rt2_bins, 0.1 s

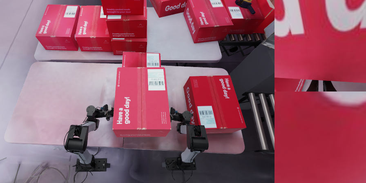R 317 -157 174, 20 98 2, 98 -20 1, 10. L 332 113 182, 12 -99 0, -99 -12 -3, 10. Camera -17 0 1248, 42 -1 -91, -1 -100 1

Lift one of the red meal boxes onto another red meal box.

0 129 128 128 127 127 129 213 129 128 128 129 126 128 211
